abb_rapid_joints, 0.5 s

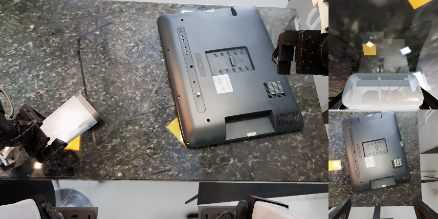R joints -13 76 97 -83 -6 -11, 274 -276 322, 48 -1 -88, -2 -100 0, 95. L joints 26 81 32 -32 26 -109, 229 258 24, 31 -34 -89, 74 67 0, 95. Camera 3 -6 716, 39 -5 -92, -1 -100 5
T_ROB_R: MoveAbsJ [-13.1,76.1,97.4,-83.3,-5.6,-10.9], vmax, fine, tool0;
T_ROB_R: g_MoveTo 94.6;
T_ROB_L: MoveAbsJ [26.0,81.3,32.1,-32.4,26.3,-108.6], vmax, fine, tool0;
T_ROB_L: g_MoveTo 94.6;

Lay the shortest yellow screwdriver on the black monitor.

T_ROB_L: MoveAbsJ [25.7,81.2,30.9,-31.4,25.7,-109.9], vmax, fine, tool0;
